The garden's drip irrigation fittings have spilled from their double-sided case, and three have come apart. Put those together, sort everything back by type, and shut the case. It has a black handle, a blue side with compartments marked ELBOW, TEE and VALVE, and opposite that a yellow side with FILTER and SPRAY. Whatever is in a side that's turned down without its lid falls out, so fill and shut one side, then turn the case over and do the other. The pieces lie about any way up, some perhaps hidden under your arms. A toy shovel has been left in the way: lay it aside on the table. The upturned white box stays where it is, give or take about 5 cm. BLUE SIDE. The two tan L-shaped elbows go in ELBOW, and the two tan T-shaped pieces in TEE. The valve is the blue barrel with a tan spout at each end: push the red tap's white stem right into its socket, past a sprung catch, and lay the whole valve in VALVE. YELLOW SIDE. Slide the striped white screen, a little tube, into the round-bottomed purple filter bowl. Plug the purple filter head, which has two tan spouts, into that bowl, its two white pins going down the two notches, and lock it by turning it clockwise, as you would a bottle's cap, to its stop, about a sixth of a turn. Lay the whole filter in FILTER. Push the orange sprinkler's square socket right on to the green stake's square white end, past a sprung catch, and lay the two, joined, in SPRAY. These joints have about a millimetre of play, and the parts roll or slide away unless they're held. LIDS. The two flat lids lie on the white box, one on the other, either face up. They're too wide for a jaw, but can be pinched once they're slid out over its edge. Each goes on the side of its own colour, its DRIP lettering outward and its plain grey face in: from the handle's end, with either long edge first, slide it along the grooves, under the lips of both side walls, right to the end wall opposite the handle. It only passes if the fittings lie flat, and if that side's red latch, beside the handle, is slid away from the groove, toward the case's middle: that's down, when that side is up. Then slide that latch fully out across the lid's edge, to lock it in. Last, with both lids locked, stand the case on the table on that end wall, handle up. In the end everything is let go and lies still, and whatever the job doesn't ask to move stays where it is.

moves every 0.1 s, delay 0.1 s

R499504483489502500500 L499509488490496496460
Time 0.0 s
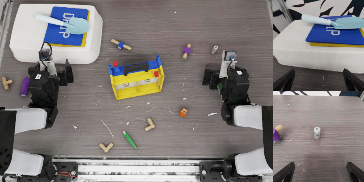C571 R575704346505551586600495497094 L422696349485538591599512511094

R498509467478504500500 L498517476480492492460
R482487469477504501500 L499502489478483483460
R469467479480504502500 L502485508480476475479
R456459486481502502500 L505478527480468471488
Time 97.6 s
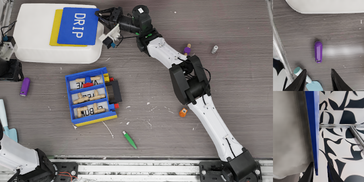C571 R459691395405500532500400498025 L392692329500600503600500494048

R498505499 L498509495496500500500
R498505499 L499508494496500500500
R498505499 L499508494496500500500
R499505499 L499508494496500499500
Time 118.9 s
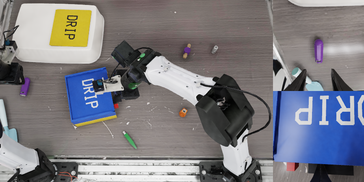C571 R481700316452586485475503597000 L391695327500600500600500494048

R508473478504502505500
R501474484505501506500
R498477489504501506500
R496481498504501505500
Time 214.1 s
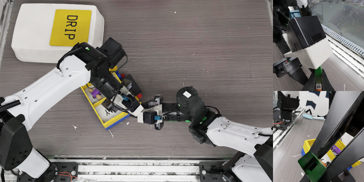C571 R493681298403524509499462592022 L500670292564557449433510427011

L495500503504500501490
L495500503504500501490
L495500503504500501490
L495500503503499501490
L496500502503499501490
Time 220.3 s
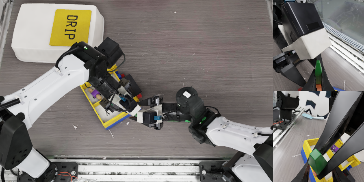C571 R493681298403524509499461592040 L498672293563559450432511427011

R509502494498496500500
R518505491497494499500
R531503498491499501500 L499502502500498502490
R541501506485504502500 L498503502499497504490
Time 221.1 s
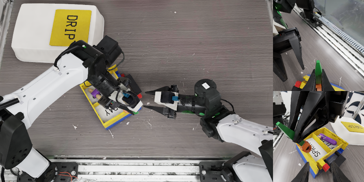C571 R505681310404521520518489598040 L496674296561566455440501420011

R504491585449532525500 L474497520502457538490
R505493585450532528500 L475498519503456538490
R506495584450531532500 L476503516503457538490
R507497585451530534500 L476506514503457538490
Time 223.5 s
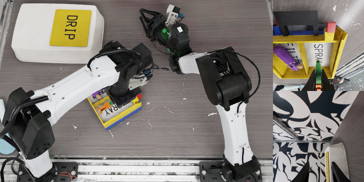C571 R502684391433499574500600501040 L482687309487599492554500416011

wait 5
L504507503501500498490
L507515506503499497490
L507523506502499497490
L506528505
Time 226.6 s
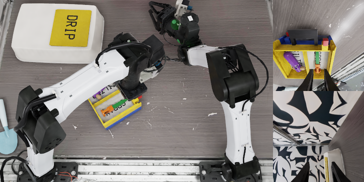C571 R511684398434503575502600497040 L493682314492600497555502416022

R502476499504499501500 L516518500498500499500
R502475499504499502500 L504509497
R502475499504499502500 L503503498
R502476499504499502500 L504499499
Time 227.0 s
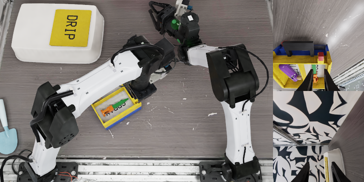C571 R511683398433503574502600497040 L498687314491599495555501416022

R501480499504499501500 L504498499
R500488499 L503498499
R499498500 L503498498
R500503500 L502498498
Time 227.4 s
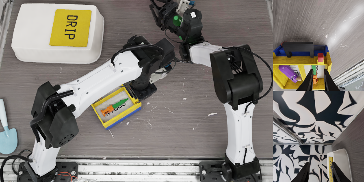C571 R511677398433500574501600501040 L498687314492600496555501416022

R500503501 L502498499
R500503501 L501497499
R500503501 L501497500
R500504500 L501497500
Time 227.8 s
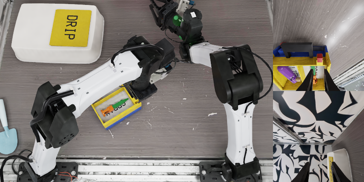C571 R511677398432500574501600501040 L498688314492600495555500416022

R500504500 L501497500
R500504500 L500497500
R500504500 L500497500
R500504500 L500497500
R500504500 L500497500
R500504500 L500497500
R500504500 L500497500
R500504500 L500498500
R500504500
R500503500
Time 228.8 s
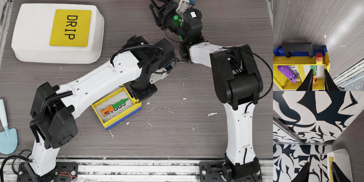C571 R511676398432499574501600501040 L499687314493600495555500416022

R500503500
R500503500
R500503500
R500503500
R500503500 L503507503501500499479
R500503500 L506513505502499498479
R500503500 L506519504502500499493
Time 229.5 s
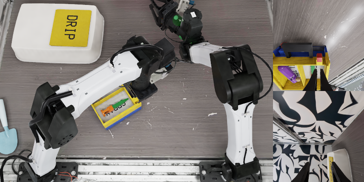C571 R511676398432499574501600501040 L499688314494600496555500416004

R500503500 L504522503
L502521501
L500520501500500501500
L498514500499499502500
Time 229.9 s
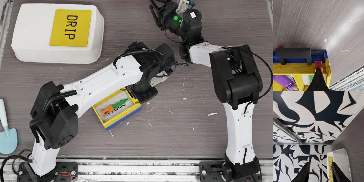C571 R511677398432500574501600501040 L499693314494600496555500416000

L496509499
L493502496498500504500
L490495494497500505500
L492484495497500504500
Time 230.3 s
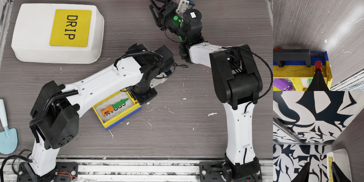C571 R511677398432500574501600501040 L499695313493600495555500417000

L494475497498500503500
L499475501500500501500
L501481503501500500500
L499491501
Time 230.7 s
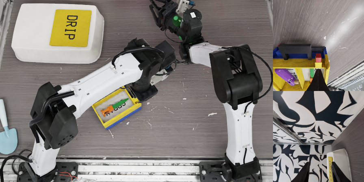C571 R511677398432500574501600501040 L499689314493600496555500417000

L498496500
L497499499
L498499500
L498499500
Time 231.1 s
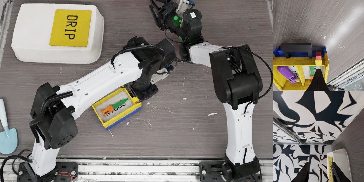C571 R511677398432500574501600501040 L499687314494600496555500417000

L498499500
hold
L498501500
L499502500
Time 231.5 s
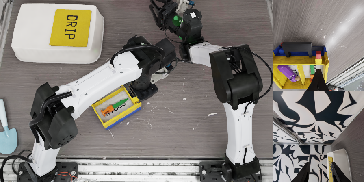C571 R511677398432500574501600501040 L499686314493600496555500417000

L500503500
L500503501
L500503501
L500503501
L500503501
L500503501
L500503500
hold
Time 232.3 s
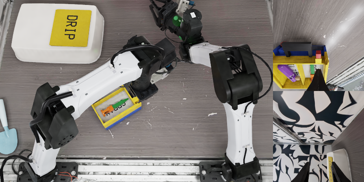C571 R511677398432500574501600501040 L499686314493600495555500417000

hold
hold
R494501499500502501500 L492494512503496497540
R489502497500504501500 L485488525506492494540
R478505493500504501500 L468485542510486491526
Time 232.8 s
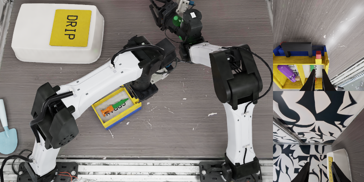C571 R511677398433500574501600501040 L499687314493600495555500417014

R468509489500503501500 L452480556513481489500
R460513485 L443478560514480488500
R459516485 L443479560515481488500
R463515486498503500500 L444484557514483489500
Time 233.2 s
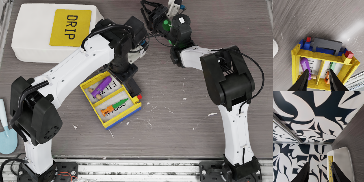C571 R501679395434499575501600502040 L482684331500600503573502432040

R465513488499504500500 L445487555513483490500
R465510489499504501500 L445488556513483490500
R463510491500503501500 L445487556514483489500
R462510493 L446488556514483489500
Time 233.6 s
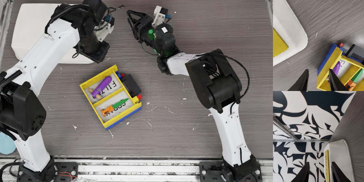C571 R489686390434502575502600499040 L461683348505599513587502451040

R461510495501502501500 L447488557514483489500
R466511498501501501500 L448489561514483489500
R471513502 L448493564515482489500
R480511505500501501500 L446498565515481489500
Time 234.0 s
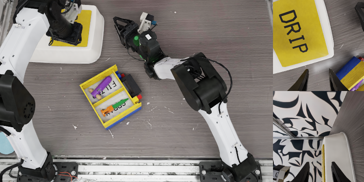C571 R477691387433501574502600500040 L441681364508597524596499472040

R487509506 L445499566516480489500
R492503504 L454506558516483491500
R494499502500500501500 L463513549515486493500
R495498500 L482517529510493496500
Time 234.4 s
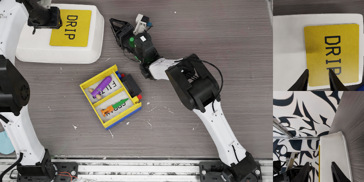C571 R474695389433501575502600500040 L422685381508593536600494494040

R495499500 L495519517507498497500
R495499500 L502520508504500498500
R495499500 L503519506503501498500
R495498499 L503514505502501498500
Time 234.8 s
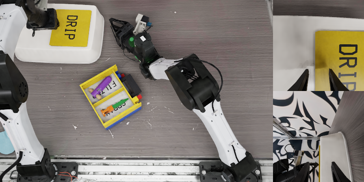C571 R473695389433500575501600501040 L418692384508592539600493498040

R496499499 L503511504
R497501499 L503507504
L503506503
L502506502
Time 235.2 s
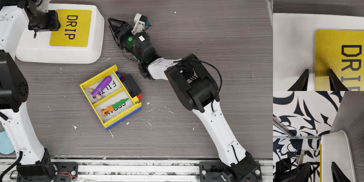C571 R472694389433500574501600501040 L419694385508592539600492498040

R501502501 L502506501
L502506501
L502506501
L502506500
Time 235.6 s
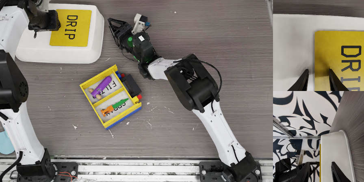C571 R472694389433500574501600500040 L419694385508591540600492498040

L502506501
L502506500
L501506500
L501506499
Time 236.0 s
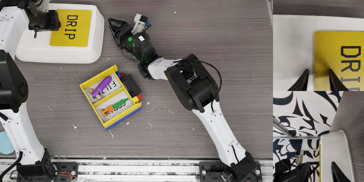C571 R472694389433501574501600500040 L419694385508591540600492498040

L501506499
L504502498498499499500
L507499498497498498500
L519498499498497498500
L531497501500498499500
L537498501
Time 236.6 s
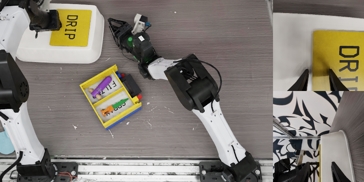C571 R472694389433501574501600500040 L421694385508592539600491500040

L537498499
L533498498
L531498497500500499500
L524499496
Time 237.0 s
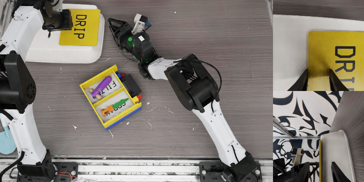C571 R472694389433501574501600500040 L431694386508591540600492500040

L518499495499502498500
L508498494498502499500
L502496493
L501491491497501499500
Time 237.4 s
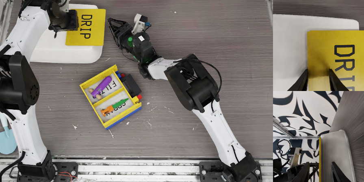C571 R472694389433501574501600500040 L436694385508591540600492498040

L499485491497501499500
L497475495499501499500
L495464503503501499500
L497467507505501499500
L497476506504501499500
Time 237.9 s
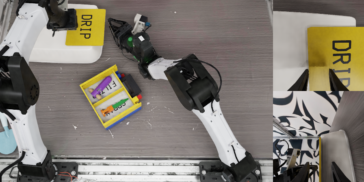C571 R472694389433501574501600500040 L436689384508593537600491499040

L497487501
L497490501
L498489503503501499500
L498489504503501499500
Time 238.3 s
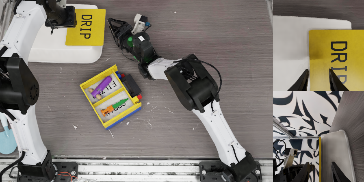C571 R472694389433501574501600500040 L436688383509593537600491499040

L498490504503501499500
L499491503503501500500
L500494502
L501495501
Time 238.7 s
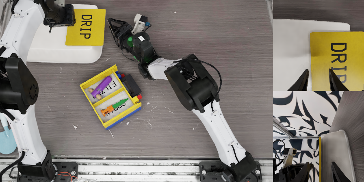C571 R472694389433501574501600500040 L435686384509592538600491498040

L501495501
L501495501
L501495501
L501496501
L501495501
L500496501
L500496501
L500496501
L500497501
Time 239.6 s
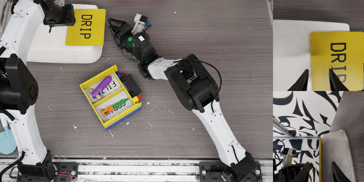C571 R472694389433501574501600500040 L435686384509592538600491498040

hold
hold
hold
R496504505498499499485 L493494485495502501508
